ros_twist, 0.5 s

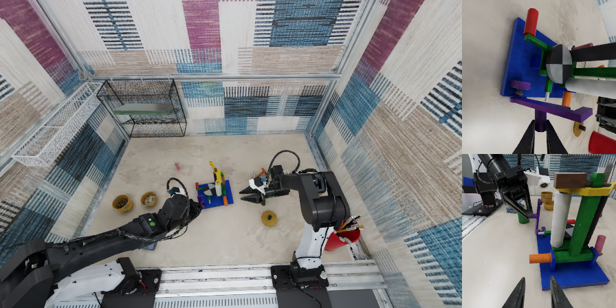R 285 -113 92, -8 99 -15, 100 8 -2, 25. L 244 69 85, 58 -45 -68, 28 -67 68, 11. Camera -45 -60 794, 62 -1 -78, -3 -100 -1

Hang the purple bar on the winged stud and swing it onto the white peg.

right_twist: {linear: {x: 0.000, y: 0.000, z: 0.000}, angular: {x: 0.00, y: 0.00, z: 0.00}}
right_gripper: {position: 0.026}
left_twist: {linear: {x: 0.001, y: 0.000, z: -0.001}, angular: {x: 0.00, y: 0.00, z: 0.00}}
left_gripper: {position: 0.000}
